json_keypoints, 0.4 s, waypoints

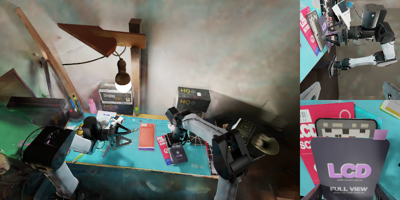R 297 -132 54, -2 -2 -100, 33 -94 1, 73. L 263 114 156, 3 -100 -2, 1 -2 100, 91. Camera -110 -3 846, 67 4 -74, 10 -99 3
{"right": {"points": [299.5, -129.3, 173.8, 281.1, -87.9, 53.3, 312.1, -175.9, 54.4]}, "left": {"points": [258.8, 233.9, 158.1, 263.1, 113.1, 211.9, 261.9, 114.8, 100.5]}}

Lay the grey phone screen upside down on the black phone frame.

{"right": {"points": [308.6, -126.6, 159.2, 289.1, -83.7, 40.7, 318.9, -165.0, 38.0]}, "left": {"points": [258.9, 233.8, 158.2, 263.1, 113.0, 212.3, 262.1, 114.7, 100.4]}}
